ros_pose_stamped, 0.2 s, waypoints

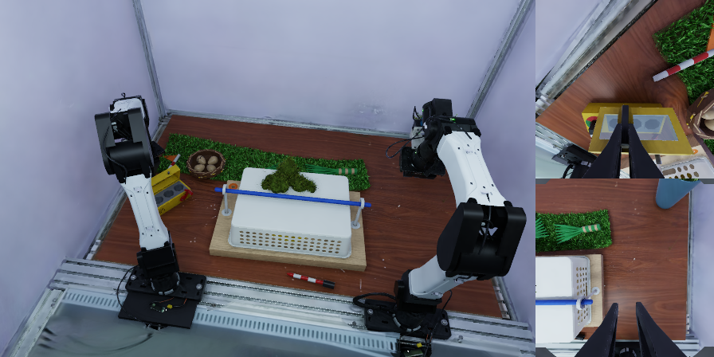R 292 -294 225, 43 0 -90, 0 -100 0, 26. L 305 450 92, -1 0 -100, 80 -60 -1, 10. Camera -440 -13 882, 70 9 -71, 15 -99 1
right_pose: {position: {x: 0.2923, y: -0.2942, z: 0.2248}, orientation: {x: -0.975, y: 0.000, z: -0.222, w: 0.001}}
right_gripper: {position: 0.0262}
left_pose: {position: {x: 0.3046, y: 0.4499, z: 0.0923}, orientation: {x: -0.895, y: -0.446, z: 0.005, w: 0.001}}
left_gripper: {position: 0.0102}

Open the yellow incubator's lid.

right_pose: {position: {x: 0.2925, y: -0.2935, z: 0.2248}, orientation: {x: -0.975, y: 0.001, z: -0.221, w: 0.001}}
right_gripper: {position: 0.0263}
left_pose: {position: {x: 0.2999, y: 0.4433, z: 0.0913}, orientation: {x: -0.902, y: -0.431, z: 0.028, w: -0.014}}
left_gripper: {position: 0.0071}
